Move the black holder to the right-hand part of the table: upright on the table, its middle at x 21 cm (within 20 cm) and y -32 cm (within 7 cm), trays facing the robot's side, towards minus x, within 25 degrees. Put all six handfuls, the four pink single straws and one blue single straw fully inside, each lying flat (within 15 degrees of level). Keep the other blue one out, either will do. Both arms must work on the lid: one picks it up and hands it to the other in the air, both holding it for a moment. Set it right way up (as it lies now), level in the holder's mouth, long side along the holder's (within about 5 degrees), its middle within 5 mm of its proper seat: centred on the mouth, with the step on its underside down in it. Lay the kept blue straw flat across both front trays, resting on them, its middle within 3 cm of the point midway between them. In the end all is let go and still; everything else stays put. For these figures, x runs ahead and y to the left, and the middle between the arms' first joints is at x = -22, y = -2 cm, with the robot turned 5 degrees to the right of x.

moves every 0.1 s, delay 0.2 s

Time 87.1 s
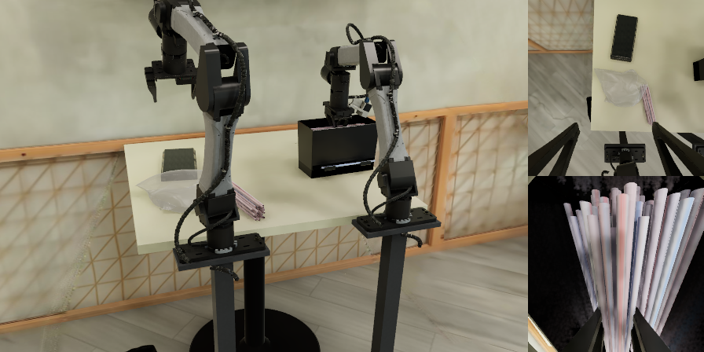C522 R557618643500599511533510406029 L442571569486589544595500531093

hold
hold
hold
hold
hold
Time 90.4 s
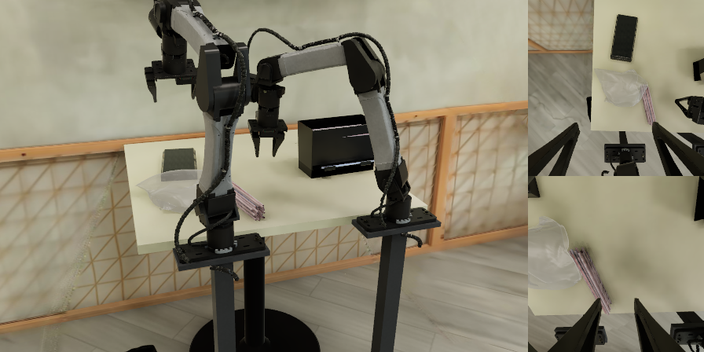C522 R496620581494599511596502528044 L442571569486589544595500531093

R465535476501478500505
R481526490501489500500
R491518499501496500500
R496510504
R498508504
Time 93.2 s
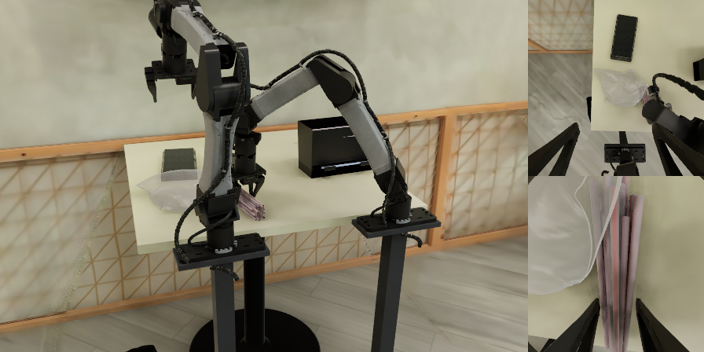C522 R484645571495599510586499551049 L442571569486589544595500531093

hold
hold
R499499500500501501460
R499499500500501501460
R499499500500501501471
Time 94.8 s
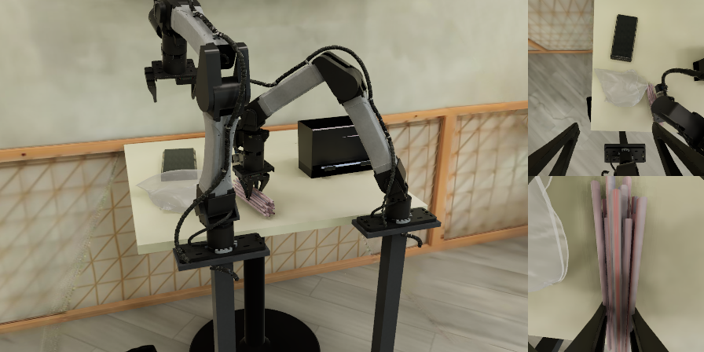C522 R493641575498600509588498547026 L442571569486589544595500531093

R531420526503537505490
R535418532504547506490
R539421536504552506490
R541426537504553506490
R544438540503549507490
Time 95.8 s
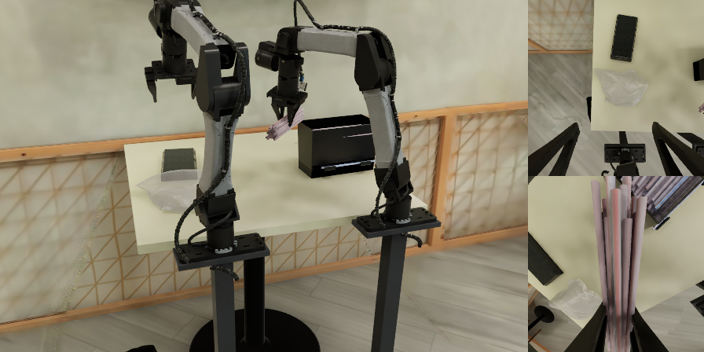C522 R518598608497598520584513447026 L442571569486589544595500531093

R558488555503532507490
R557490554503532506490
R551495555502530506490
R548501553501527505490
R534506547501518504490
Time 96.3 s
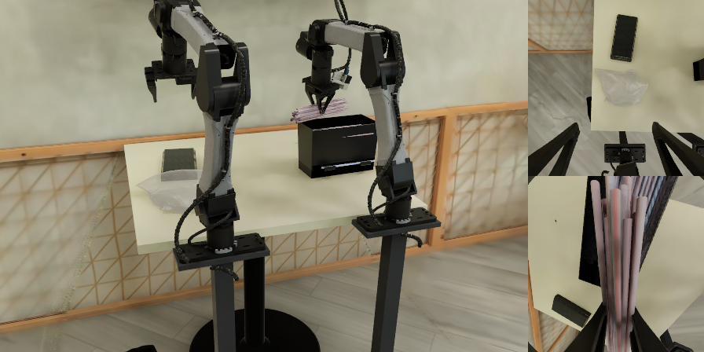C522 R545595633502597525549520415026 L442571569486589544595500531093

R523508542501511503490
R509506527501504502490
R499504516
R496500505
R496496503
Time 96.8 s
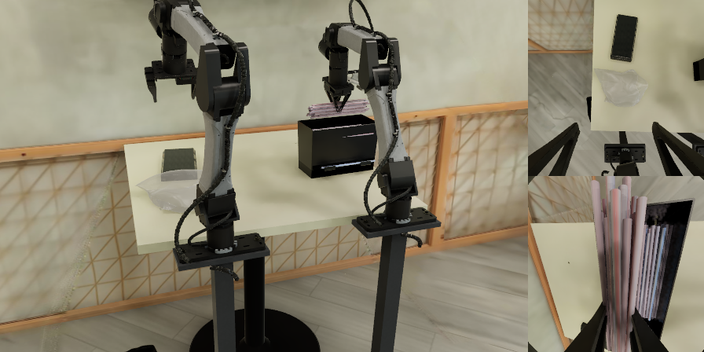C522 R557600648506597524532521408026 L442571569486589544595500531093

R496495502
R496495502
R497495502
R497495502
R497495502
R498496502
R499498501
hold
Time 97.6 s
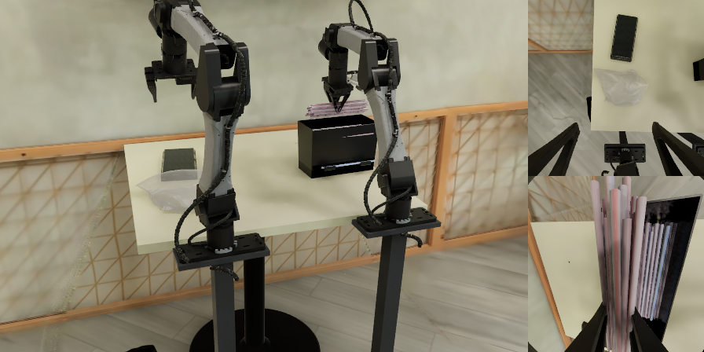C522 R556599649504597525532523408026 L442571569486589544595500531093

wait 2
R499502500
R498503500500500500490
R497505500
R495506501501500500490
R495509501
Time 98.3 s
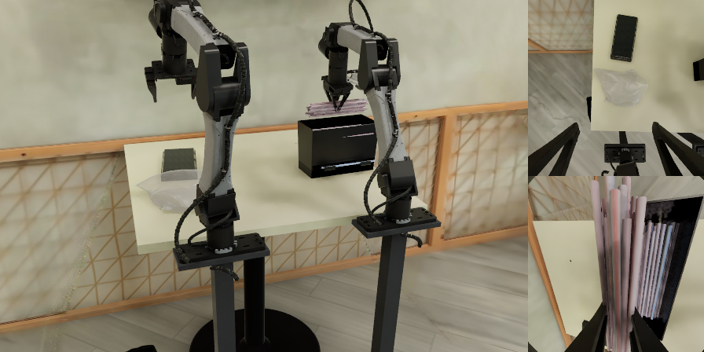C522 R556599649504597526533523408026 L442571569486589544595500531093

R494511500501500501490
R495513500
R495514501
R495517502
R495520504502501501490
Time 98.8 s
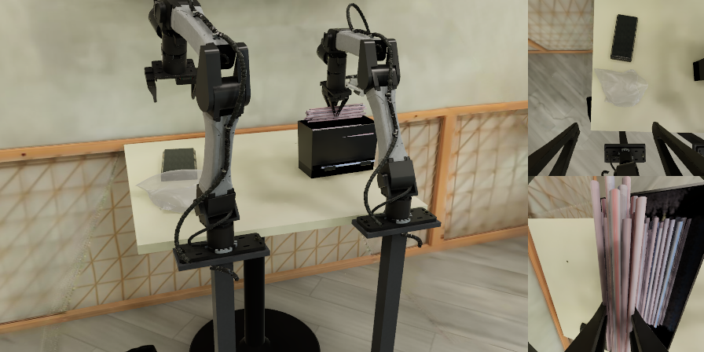C522 R555605650504597524533521408026 L442571569486589544595500531093

R495520504
R494515506503500501490
R495513505503500501490
R495511502
R497509499
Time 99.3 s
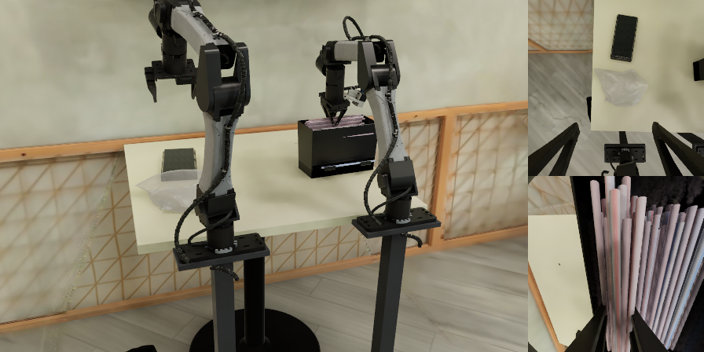C522 R555614651504597524533522408026 L442571569486589544595500531093

R497506496500501500490
R497502496
R497499496
R498499496
R498499497
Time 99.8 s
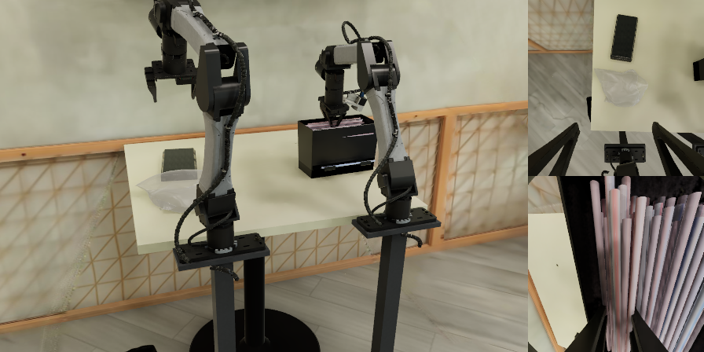C522 R554616651504597524533522408026 L442571569486589544595500531093

R498499497
R498499497
R499499497
R500499497
R501498498
R501496499
R501494500
R500494500
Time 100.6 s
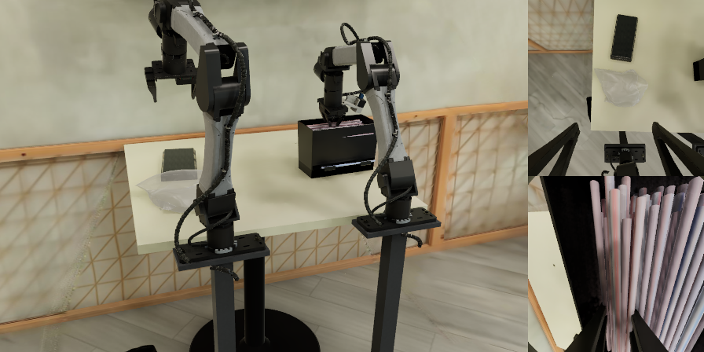C522 R554618651504597523532521408026 L442571569486589544595500531093

R501495500
R501497500
hold
hold
hold
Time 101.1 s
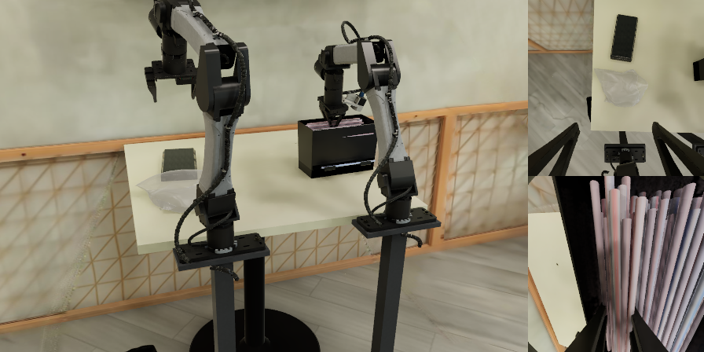C522 R554616651503597525532522408026 L442571569486589544595500531093

R501501500500500499514 L496505513503501498500
R501501500500500499510 L492510526506501496500
R501491496499499499508 L486522546510502493500
R500481491498499500500 L480531559512503490500
R496465489500498501500 L477537567513503488500
R492450488502497503500 L476537570514503488500
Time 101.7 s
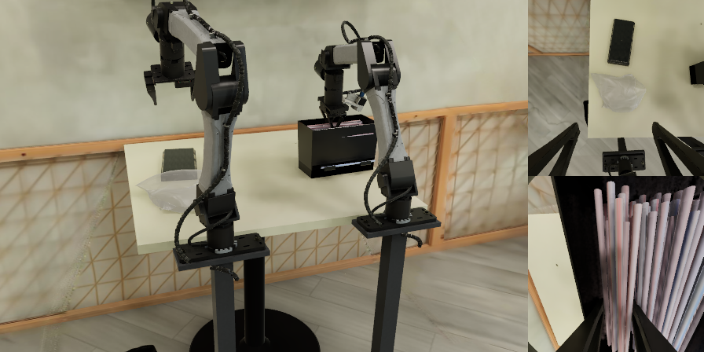C522 R554615650504597524532521408035 L439578578492587548596493529093

R473451491507492508504 L476534572516503488493
R456460494510488512500 L475530573517503488493
R431476498512482516500 L476531572516503488493
R413487506514479518500 L477533570515503487500
R405499510514477519492 L478531570515503487495
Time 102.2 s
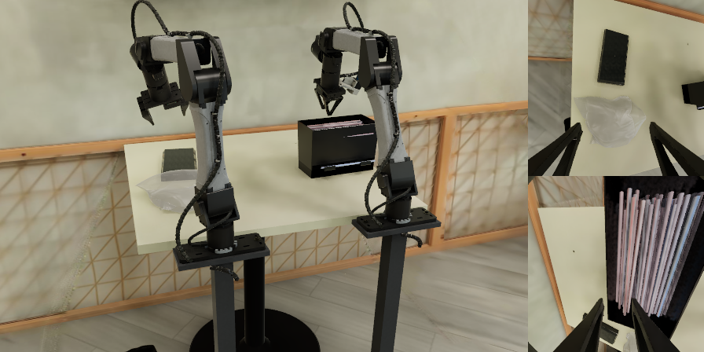C522 R544599647494594534539534414038 L430596602508582556593474525085

R403504513515477520492 L477528569516503487500
R405510515516477520488 L477529568515503487495
R406515517517477520492 L478531567514504486500
R407526516517477520490 L480533563513503487494
R408534515517477520494 L483534558511503487500
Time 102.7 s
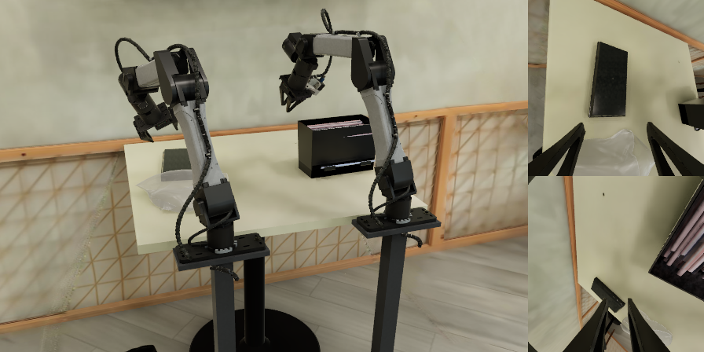C522 R509599648464582545551557436024 L422615628523573564588456518078

R409536513517477520493 L488532546509502490495
R408532513518476521495 L491528538508502492500
R409531511519476521493 L497524525506502494500
R411533508518476520500 L498522519505502495500
R419539505516478518500 L500517512503501497500
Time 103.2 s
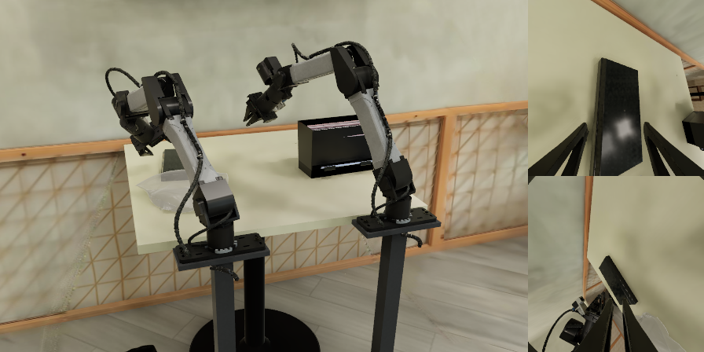C522 R477614650438564544551576461012 L416631644532565569583445514072

R425539504514480516500 L500513508502501498500
R441532506512485514500 L501507505
R454527506509490511500 L501503505
R469524506507494508490 L501503504
R478525506505497506490 L501504504
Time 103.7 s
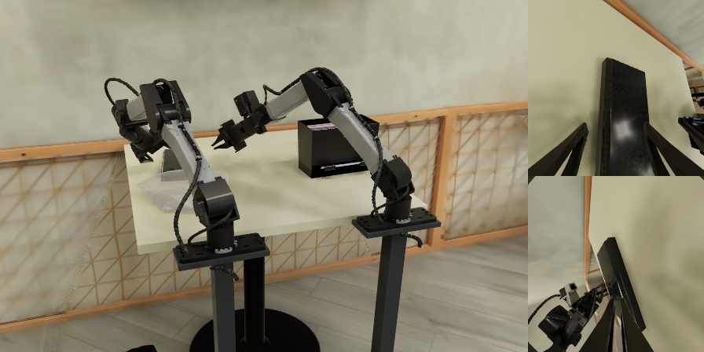C522 R454634650423552537547585478010 L415635646532564569582444514072

R486522503503497504500 L501504504
R490521502502497502500 L501504504
R492513502502497502500 L502503503
R492508502502497503500 L502502502
R492506502502497503500
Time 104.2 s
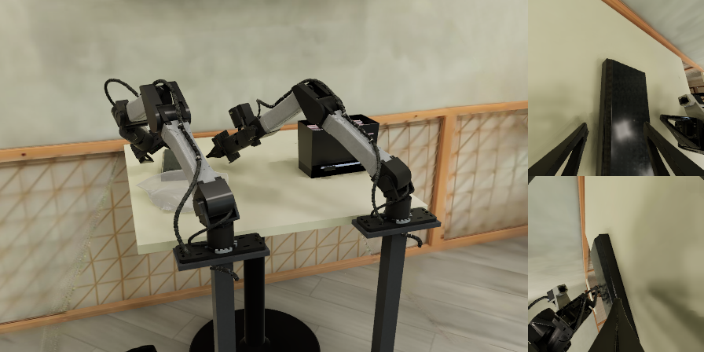C522 R451640650422550536546586479000 L415636647533564570581443513072

R492507502502497503500
R493507502502497503500
R493507502502497503500
R495508501501498502500
R496506500
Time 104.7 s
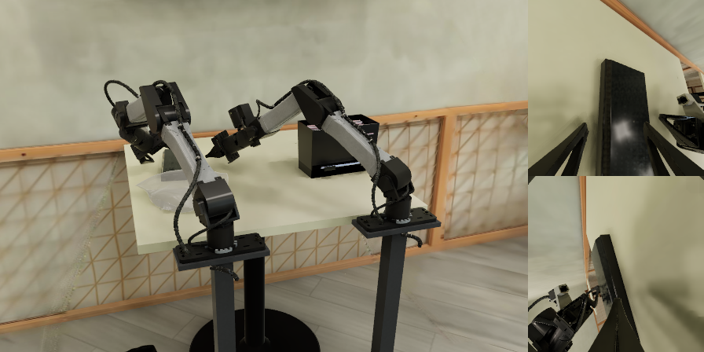C522 R450640651421549537545587481000 L415636647534563570581443512072

R498501500
R498497500
R499496500
R500497500
hold
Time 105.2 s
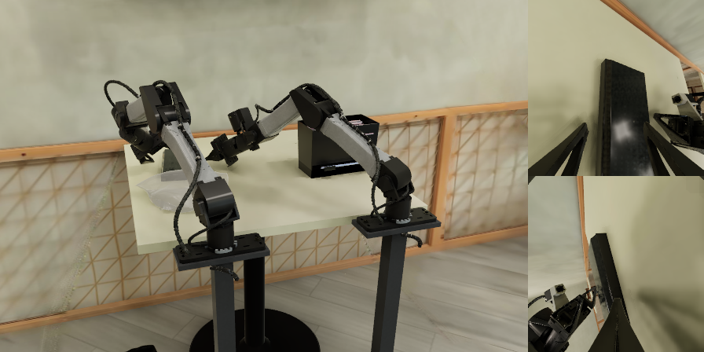C522 R449642651420548536544588482000 L415636647534563570581443512072

hold
R499500500 L500502502
R497501499501500501500 L500503504501500501500
R494505498 L501509504
R493511497 L503513503
R492518496 L504519502
R493524496 L505526499
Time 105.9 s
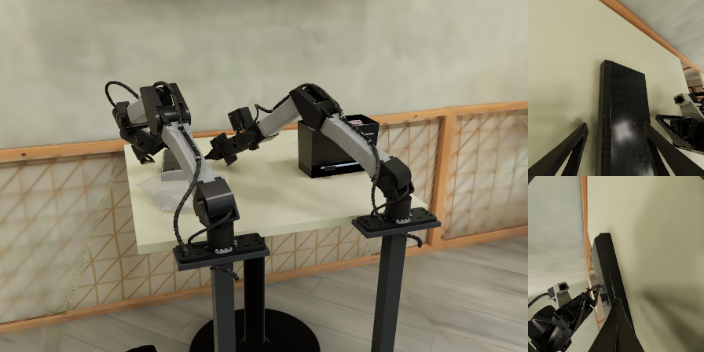C522 R447642651419546536543589483000 L416636649534562571582443511072

R495524496 L507528498
R496522497498501498500 L508526498
R497514499 L510518499
R499514498497502497500 L515519497496498499500
R501512498497502497500 L520519495494498498500
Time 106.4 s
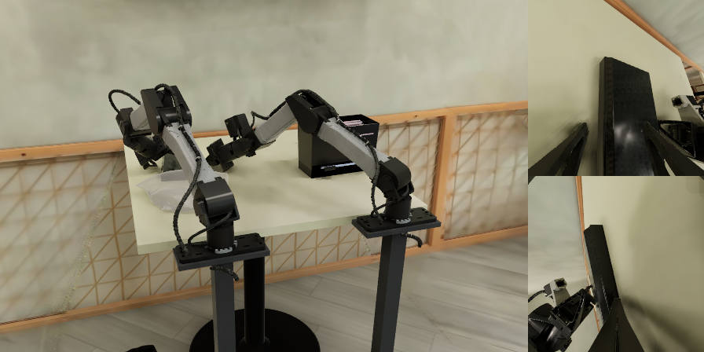C522 R444646650418545535542589485000 L417641650534559573582444508071

R502509498497502496500 L525519493492498497500
R503506499497502497500 L527519490490498496500
R503504499497502497500 L528519488489498496500
R503503499497502498500 L524515485488498496500
R502501500498501498500 L524512483487499494500
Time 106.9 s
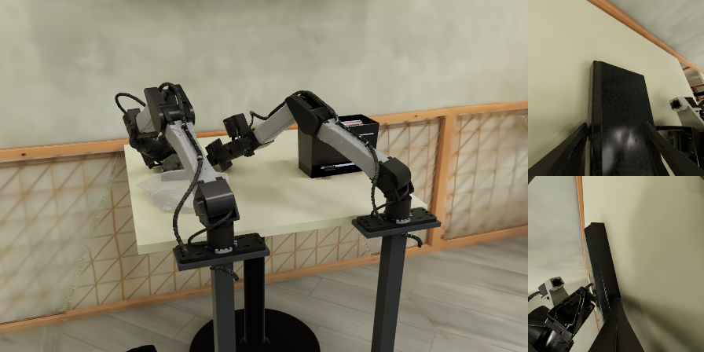C522 R444646650418546535543589484000 L421641653532557576584445506071

R502500500 L524506482487500494500
L523501481487501494500
L523496482488501496500
L523491484489502498500
L522486487491502502500
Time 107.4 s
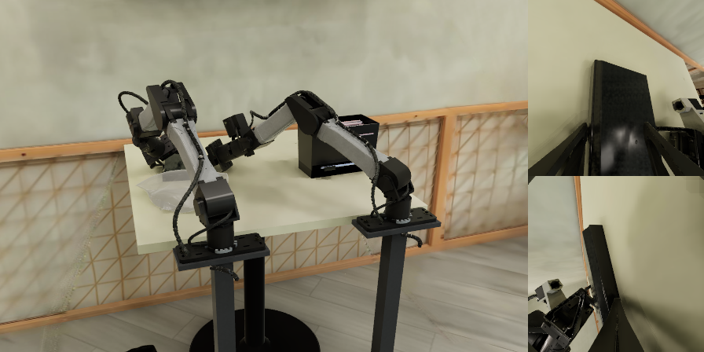C522 R444647650419547535544589484000 L422641651529561574584447511071

L521480489492503505500
L521475492494503510500
L520469494495503513500
R500499498 L521466497497504517493
R500499498 L522465497497504519493
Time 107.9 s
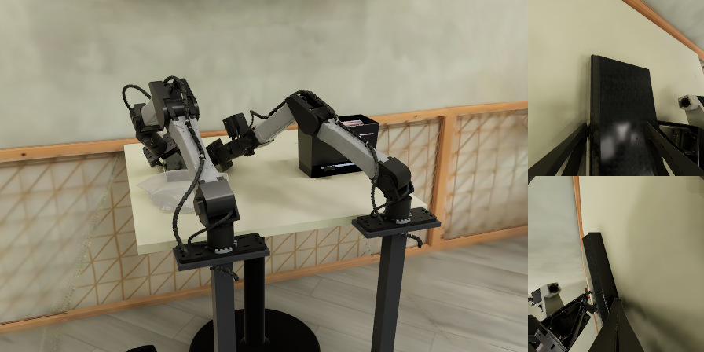C522 R445647650420547536544588483000 L423640649522570568588455518071

R500498498 L523469496496504519492
R500498498 L524473495495504520495
R500498498 L524477494494504519493
R501498498 L524481492494503519495
R501497499 L524483491494503517492
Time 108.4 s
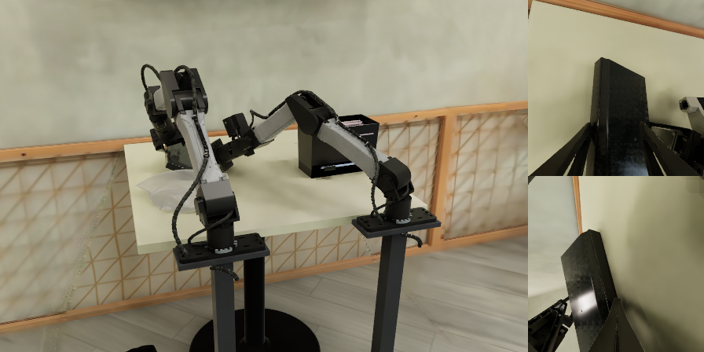C522 R445647650420548536545588483000 L426630651504574567596479517059

R501497499 L524484491494502516494
R501497499 L525485492494503513492
R501497499 L526487492494503512495
R501497499 L523491491495503507492
R501497499 L520494489495503503494
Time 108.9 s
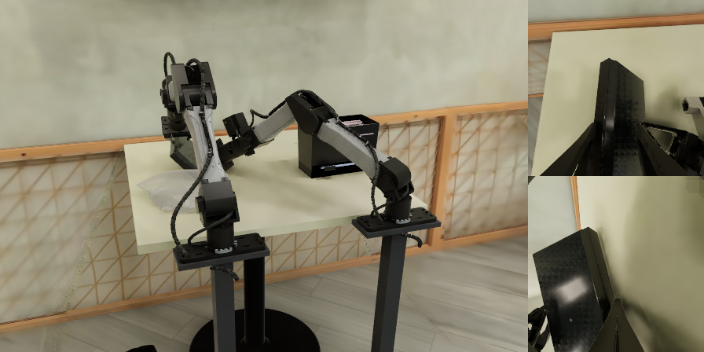C522 R445647650420549536545587482000 L431623653488574566599500517048

R500497499 L515498488495502501500
R499497500 L512501487495502500500
R500497501 L509501487495501500500
R500497501 L509501487495501500500
R500497501 L509500487495501500500
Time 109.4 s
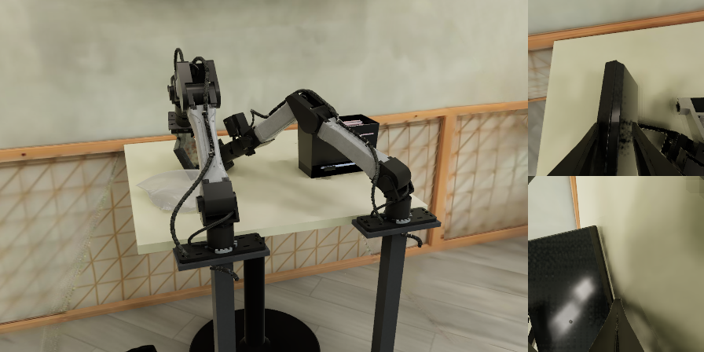C522 R446647649420549535545587482000 L434622653487574566599503516043

R499498501 L509501487495501500500
R499498502 L508501488496501499500
R500498502 L504503490496501499500
R500498502 L501504493497500499500
R500498502 L499505496
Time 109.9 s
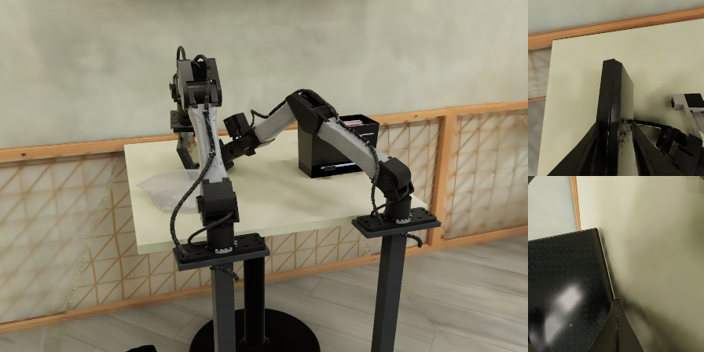C522 R445647649419548534545588482000 L437620651488575565599504515042

R500498502 L498505496
R500498502 L499505497
R500498502 L499505497
R500498502 L499505497
R500498502 L499505497
R500498502 L499505497
R500498502 L499504498
R500498502 L500504499
R500498502 L501503500
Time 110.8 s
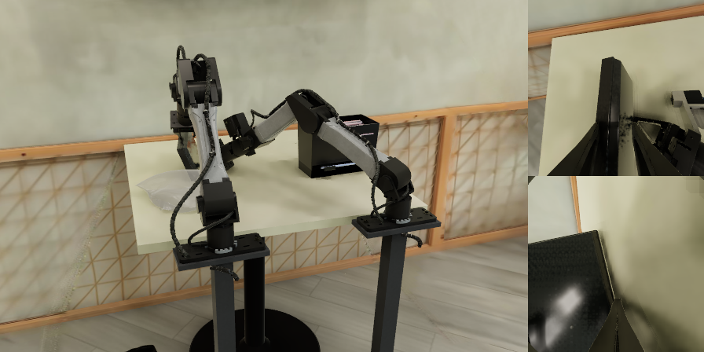C522 R445647649419548534545588482000 L436621650487576564599504515042

R500498501 L502503500
R499498501 L501503500
R499498501 L501503500
R500498501 L501503500
R499498501 L501503500
R499498501 L502503500
R500498501 L503502501499500502500
R500498502 L504501502499500505500
R501497502 L509500502498499508500
R501497502 L513499502498499511500
R501497502 L517497502498500513500
R501497501 L520496502498501513500
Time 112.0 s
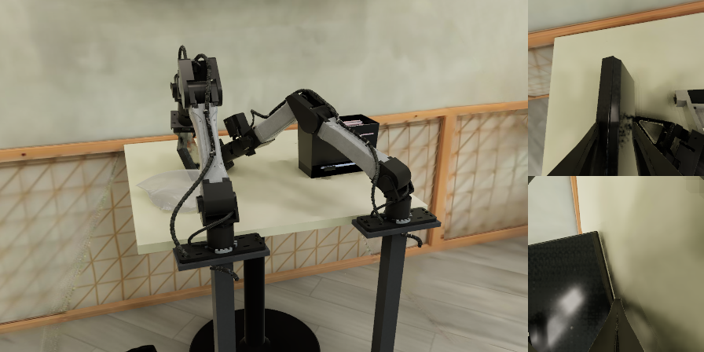C522 R446647649420548535545588482000 L437621650483576563598509516042

R501497500 L518494502497501512500
R501497500 L515494502497501512500
R500497499 L510491501498501512495
R500497499 L507488502499501511495
R500497498 L503488503500500508500
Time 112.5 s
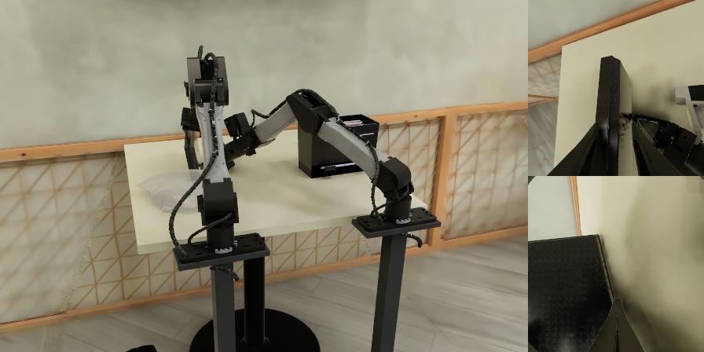C522 R446647650420549536545587482000 L443620651472575561596525514041

R499497498 L499488503501499505500
R500499497 L496488503502498504500
R500504497 L495488503503498503500
R501507497 L495489503503498503500
R501509497 L495489503503499502500
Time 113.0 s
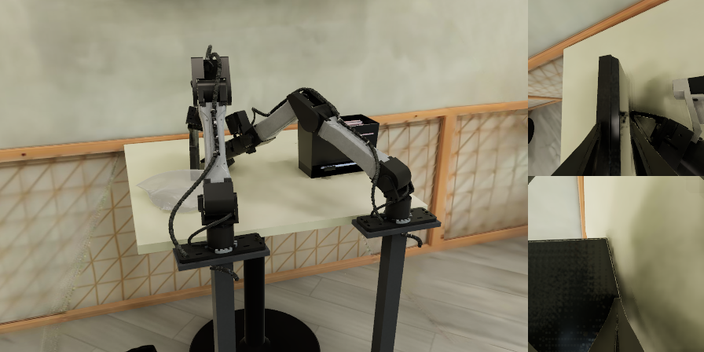C522 R446644651419546536543589484000 L445620650469575559595529512038

R501509497 L496489504503499502500
R501509497 L496489504503499502500
R501509497 L496489504503499502500
R501508497 L496489504503499502500
R501508498 L497489504503499501500
R501507499 L498489505503499501500
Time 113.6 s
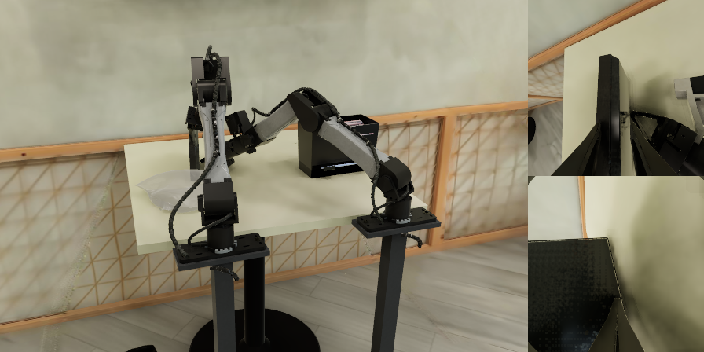C522 R446644650419546536543589483000 L444620650469575558595530512038

R501507499 L498489505504500501500
R501507499 L498489506504500501500
R501507499 L498490507505500501500
R501506499 L498490507505500501500
R501506499 L498490507505500501500
